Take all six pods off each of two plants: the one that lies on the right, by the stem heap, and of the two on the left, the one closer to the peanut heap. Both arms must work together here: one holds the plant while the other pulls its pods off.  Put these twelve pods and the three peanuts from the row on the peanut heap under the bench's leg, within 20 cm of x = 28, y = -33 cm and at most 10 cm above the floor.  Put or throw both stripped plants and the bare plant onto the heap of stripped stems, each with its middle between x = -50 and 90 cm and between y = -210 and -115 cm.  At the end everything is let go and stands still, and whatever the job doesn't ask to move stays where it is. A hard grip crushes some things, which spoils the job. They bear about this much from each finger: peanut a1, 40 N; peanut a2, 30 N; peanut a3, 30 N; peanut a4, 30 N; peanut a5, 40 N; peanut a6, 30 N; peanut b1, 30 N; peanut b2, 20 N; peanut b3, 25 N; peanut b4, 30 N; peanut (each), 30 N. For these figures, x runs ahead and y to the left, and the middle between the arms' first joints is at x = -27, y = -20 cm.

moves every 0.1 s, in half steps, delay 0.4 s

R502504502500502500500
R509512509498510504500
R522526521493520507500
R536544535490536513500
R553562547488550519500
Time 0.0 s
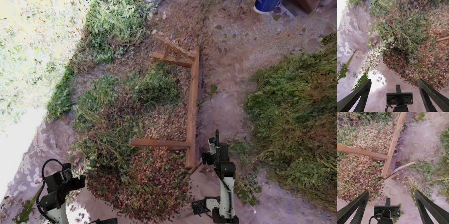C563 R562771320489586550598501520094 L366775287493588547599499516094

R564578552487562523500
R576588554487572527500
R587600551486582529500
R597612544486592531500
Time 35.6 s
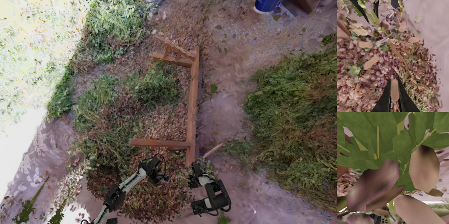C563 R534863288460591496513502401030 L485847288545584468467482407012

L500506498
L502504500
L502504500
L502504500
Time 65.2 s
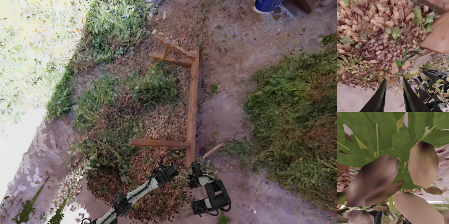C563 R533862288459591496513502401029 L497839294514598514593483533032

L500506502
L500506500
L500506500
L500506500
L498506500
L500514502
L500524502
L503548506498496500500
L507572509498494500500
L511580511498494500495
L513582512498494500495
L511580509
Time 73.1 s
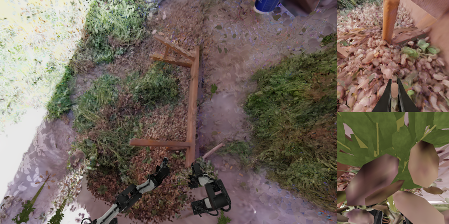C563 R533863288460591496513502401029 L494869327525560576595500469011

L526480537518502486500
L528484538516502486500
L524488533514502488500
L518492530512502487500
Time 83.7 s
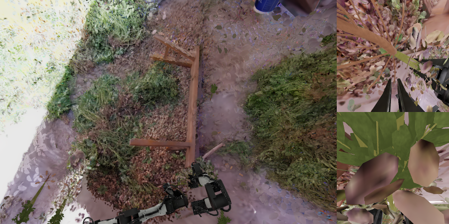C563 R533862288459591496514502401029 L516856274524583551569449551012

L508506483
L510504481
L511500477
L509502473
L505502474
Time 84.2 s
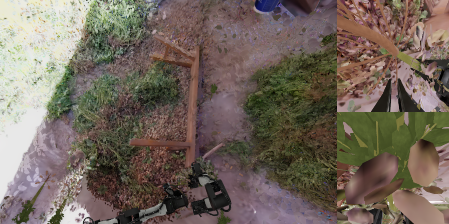C563 R533862288459591496514502401029 L516857274524583550569449552012

L503504476
L502504480
L502502482
L500500484
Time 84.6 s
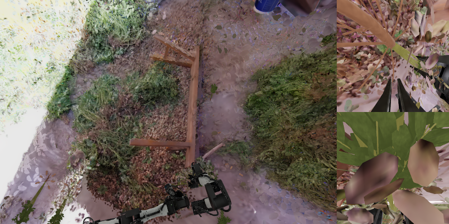C563 R533862288459591496514502401029 L519857272525583550569448551012

L495500487
L493500489
L495498491
L495498491
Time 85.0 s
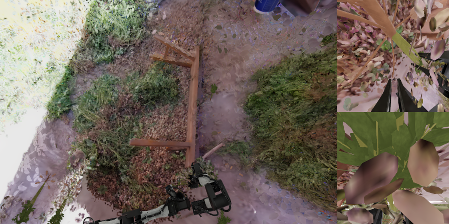C563 R533862288459591496513502401029 L521858271525583550569449551012

L495498493
L494500497
L496500502
L496498503
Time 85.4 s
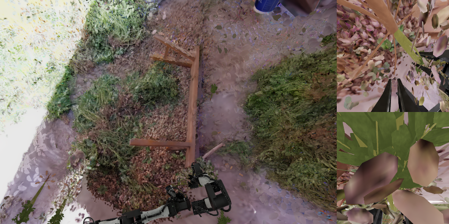C563 R533862288459591496513502401029 L521858270525583549569449551012

L498500504
hold
hold
hold
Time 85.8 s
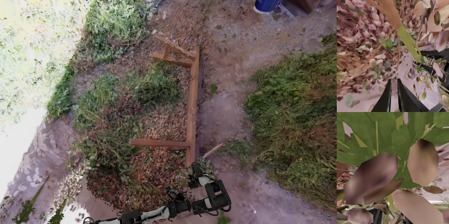C563 R533862288459591496513502401029 L520858268524583550569449552012

L491472491498504500520
L484446484498508500520
L475420503498524502511
L473388523496542502500
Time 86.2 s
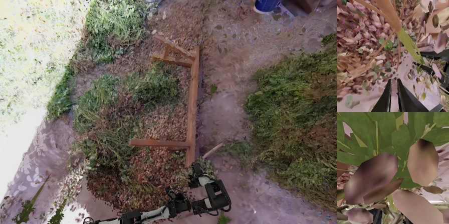C563 R533862288459591496513502401029 L520858269523583550569449552012

L483368544495554495500
L487368561495560493500
L480394564495564495500
L480422552492570497500
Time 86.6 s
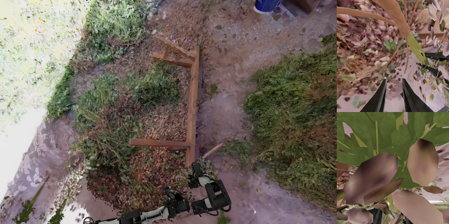C563 R533862288459591496513502401029 L516858268521585549573453549031

L481444538492574499500
L484450534492574497500
L484456534493574495500
L487456537493574491500
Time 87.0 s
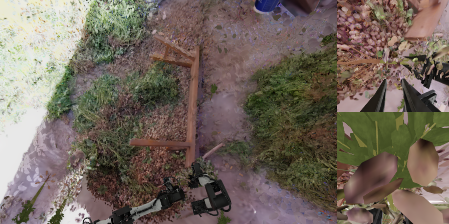C563 R533862288459591496513502401029 L513843279531586541583455533031

L496462536494570487500
L503472529495564487500
L504490517495556489500
L504508502493546493500
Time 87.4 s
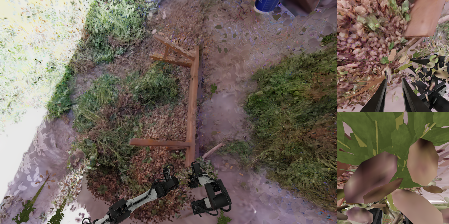C563 R533862288459591496513502401029 L507844287536590526591461511031

L502516498493538495500
L502508500493532493500
L505500507495528491500
L505496509495524489500
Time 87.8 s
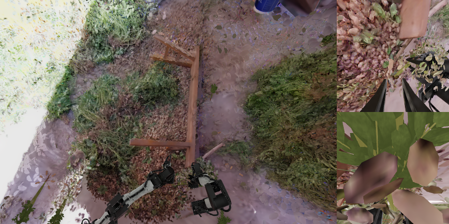C563 R533862288459591496513502401029 L506840295543589517590459490031

L505496511495522489500
L503500506493522489500
L505498505495520489500
L506494501495516489500
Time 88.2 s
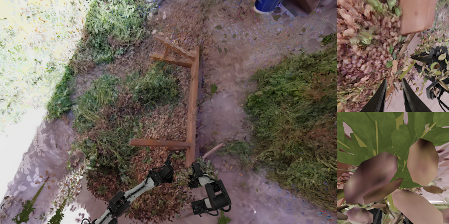C563 R533862288459591496513502401029 L504844295542590510590460481031

L508488499495512489500
L510486499495510489500
L510486499495510489500
L510488499495508489500
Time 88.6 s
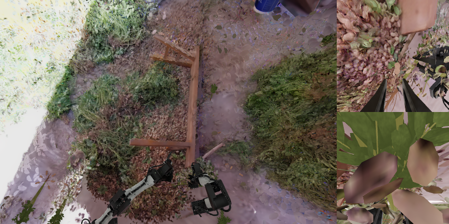C563 R533862288459591496513502401029 L503846297543590507588460476031

L508490499495506489500
L506492499497504494500
L506494499499504494500
L506496499
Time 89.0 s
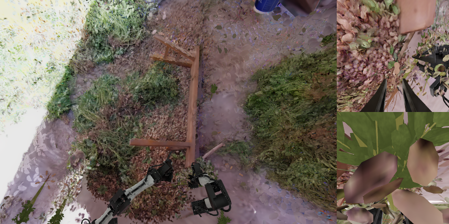C563 R533862288459591496513502401029 L504845297544590505587459474031

L504496500
L504498502
L502498504
L502498504
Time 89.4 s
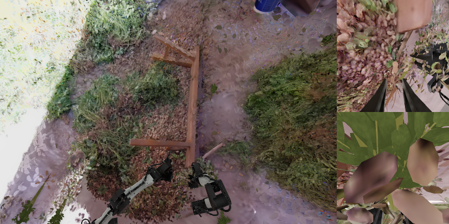C563 R533862288459591496513502401029 L504845296546589502586456473031

L502498504
hold
hold
hold
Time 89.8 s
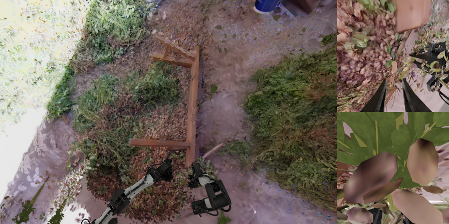C563 R533862288459591496513502401029 L504845296547588501585455472031

hold
hold
L502510498
L506518499
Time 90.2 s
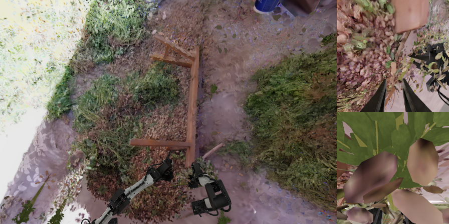C563 R533862288459591496513502401029 L505844296548588502585455472031

L518538500
L528562499500502502500
L532572498500502502495
L536562500500500500495
L536532500
R492498501 L532524498
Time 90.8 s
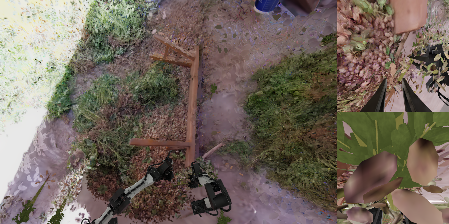C563 R533862288459591496513502401029 L506846297548588502584454472031

R492496501 L525522495
R492498501 L521520492
R494498501 L515514492
R496498502 L513508494
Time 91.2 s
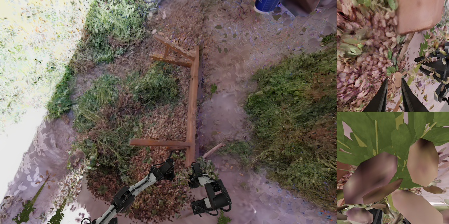C563 R534863288461592497513502401029 L508854298548587501584454472027

L513508494502498502495
L513508494502498502495
L511508493500498502494
L509508495500498504494
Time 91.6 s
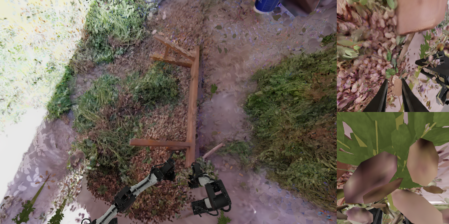C563 R534863288460592496513502401029 L510856298549587501584454471027

L504504498500498502494
L500500498500498502494
L496500498500500502494
L496500498
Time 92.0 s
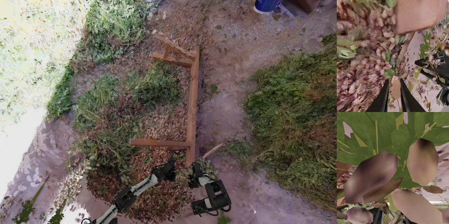C563 R534863288460591496513502401029 L511857297549587501584454471020

L494500497
L494500497
L494500497
L498500504
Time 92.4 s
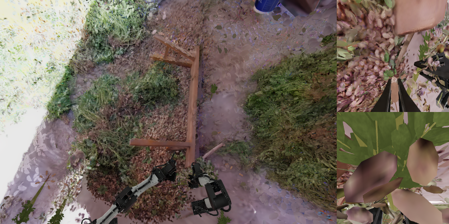C563 R534863288460591496513502401029 L512857298549587502584454471013

L499500508
L502502516
L505502523
L507504527
L511504527
L511502526
L511502527505502495500
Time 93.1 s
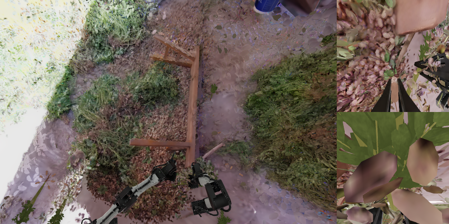C563 R534862288459591496513502401029 L512857298548588502584454472013

L507502527
L507500527
L499504522
L492506515
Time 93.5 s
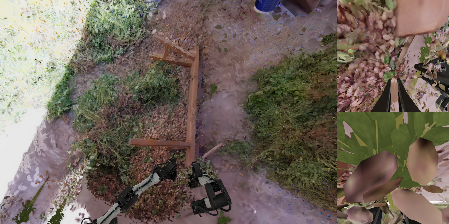C563 R534863288459591496513502401029 L513858299546589501585456472013

L490506513
L492506513
L492506513
L495504511
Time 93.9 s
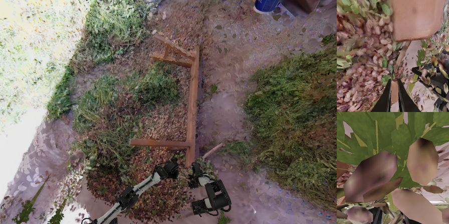C563 R534863288459591496513502401029 L515857301548588503584454471013

L497502508
hold
L504498497
L505498495
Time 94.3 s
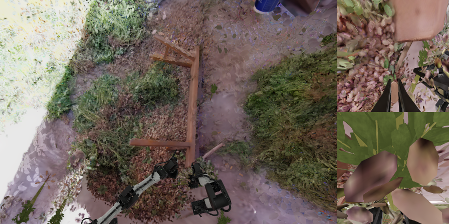C563 R533862288459591496513502401029 L514858303547588503585455471013

L503498494
L503498494
L503498494
L502498496
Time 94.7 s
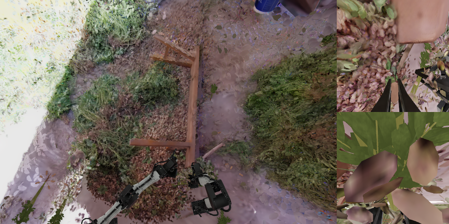C563 R533862288459591497513502401029 L514858304548588503585455471013

L502498496
L502498496
L502498496
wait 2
L496492518510498501500
L492484535520494502500
L485472559534492504500
L478462578548488506500
L473446593560486503500
L471422607568484500500
L472402615573484495500
L489394603564486490500
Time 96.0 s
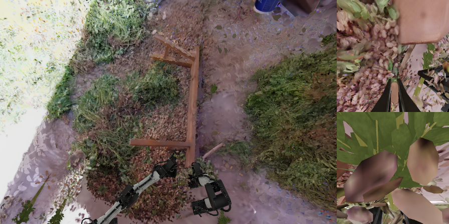C563 R533862288459591497513502401029 L512861305545589506586458470013

L486398601563486492500
L476412598565484494500
L462424594569484496500
L452428595573482495500
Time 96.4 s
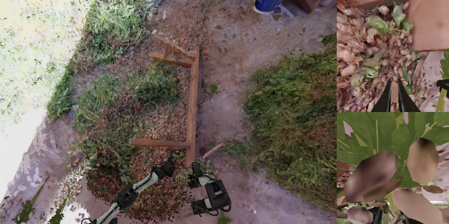C563 R533862288459591497513502401029 L506863312539589525589471465013

L450422599577480493500
L448418598582480492500
L448412596584480490500
L445412590582480488500
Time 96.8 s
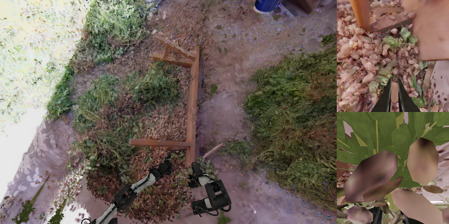C563 R533862288459591497513502401029 L500864320536582544590480462013

L443414584580480488500
L455414575566480488500
L471432573552482488500
L488456565540486489500
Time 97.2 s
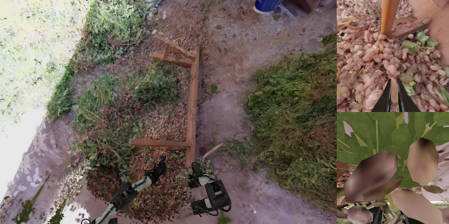C563 R533862288459591497513502401028 L490869326532570564592494461013

L490478549529488491500
L491498543521488494500
L493494543517488494500
L498484546517488492500
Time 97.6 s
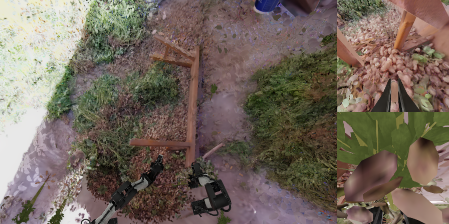C563 R533862288459591497513502401028 L485864334531552579593500463012

L497482544517488492500
L491488537515488494500
L492490535515490494500
L490494533513490495500
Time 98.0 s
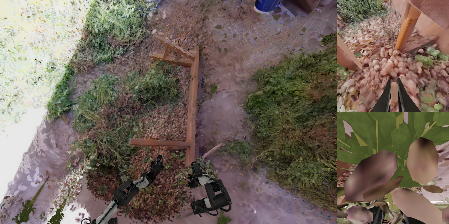C563 R533862288459591497513502401028 L485868336531549581593501463012

L488498533511490495500
L486498531510490497500
L485498526508490497500
L483498524508490499500
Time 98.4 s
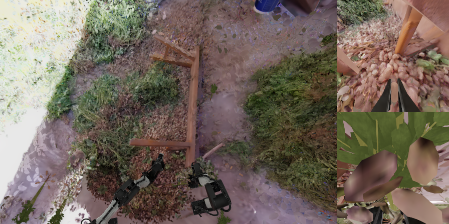C563 R533862288459591497513502401028 L487868339532546583593500464012

L481498522506490499500
L481498520506490499500
L479498520506490499500
L479498520506490499500
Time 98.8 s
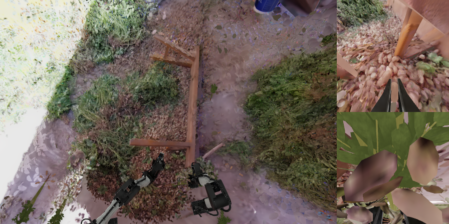C563 R533862288459591497513502401028 L488868341532545583593500464012

L482498518506490499500
L482498516506492499500
L482500514504492500500
L482500512504492500500
L485500510502492500500
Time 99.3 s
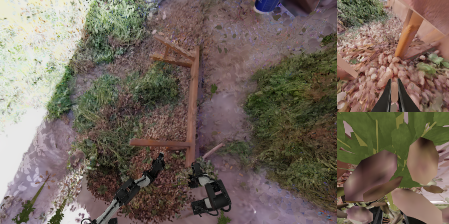C563 R533862288459591497513502401028 L488868341532544584593500464012

L487502508502494500500
L489502505
L492502503
L494504501
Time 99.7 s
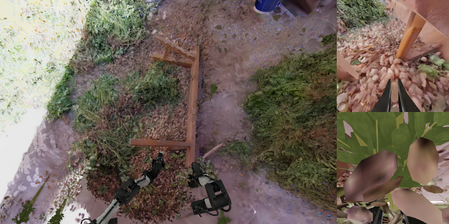C563 R533862288459591497513502401028 L487868342531542585594500466012

L496504500
L498504498
L498504498
L498504498
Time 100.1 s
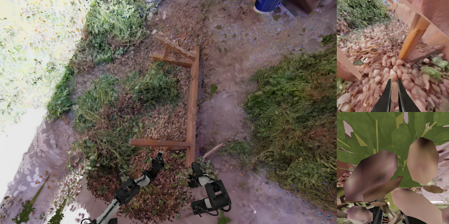C563 R533862288459591497513502401028 L486867343529541586595500468012

L498504498
L498504498
L500504498
L498504498
L498504498
L500504498
R508488499498500496490 L498504498498500502520
R518476498501500492490 L498502498500500502520
R535450496502500486490 L497498494498500502512
R549432498504500482490 L493496491
R556426501505498478490 L494492487
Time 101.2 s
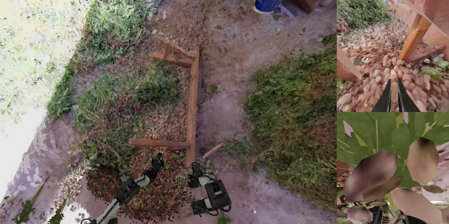C563 R533862288459591497513502401028 L486867344529541586595500468012

R575428495501498472490 L489472474
R589428485498496468490 L485452460
R602438486498494466490 L493444443493504507507
R604448486500492468490 L512436437493512507507
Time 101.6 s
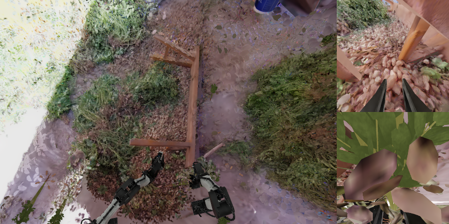C563 R536855288461592498513503401028 L486867344530540586595500468031

R606462489500490468490 L543438429491522507500
R604466492500488470490 L568440422489532507500
R603466500502486470490 L589442410489540509500
R604464507506486470490 L599448399485546510500
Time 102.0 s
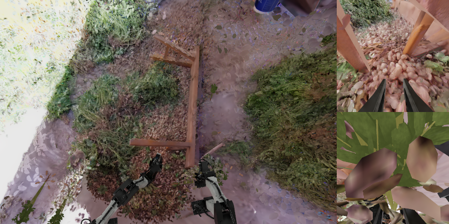C563 R545845289469595500512504401028 L481867340527543586595503469035

R604464507506486470490 L599452397483550510500
R604466505504486470490 L594448403483550508500
R604464505504486470490 L592444404483550508500
R606466507502486470490 L592444402483550508500
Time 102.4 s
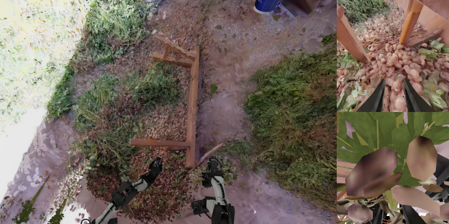C563 R560839289480598500513502401028 L482867330527554580592509463038

R608466507502486470490 L597442399483550506500
R608466507502486468490 L601438401481550506500
R610464507502486468490 L603432402481550504500
R610464509502488468490 L603432400481550504500
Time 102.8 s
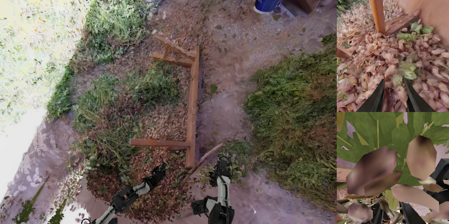C563 R574835290489599502515504401028 L488871317533566568584514447038

R613466512502488468490 L599432399481548504500
R613470514502490468490 L595434397479548504500
R617472518504490466490 L593438394477548505500
R620472523506490465490 L586446392477548507500
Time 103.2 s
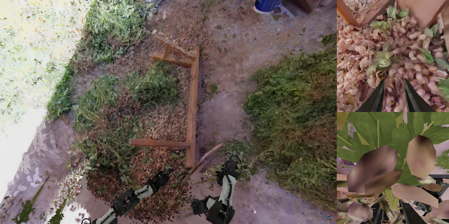C563 R587831291497600504518504402028 L495873305535576554572515432038

R626472527509490463490 L582458387475548509500
R631470532511490461490 L573474380472548513500
R635468535511492461490 L566490375470548516500
R637466535511492461490 L556506370469548520500
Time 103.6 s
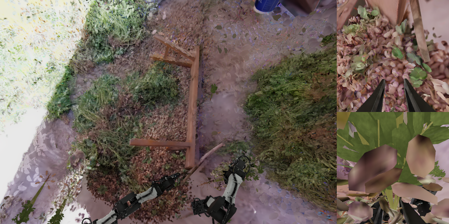C563 R597828291503600503521502402028 L503871295537583542560514421038

R637464533511492459490 L550516373469546520500
R637464533511492459490 L547520379472542517500
R637462531511494459490 L547530391476532511500
R641462533511494457490 L546540401481524506500
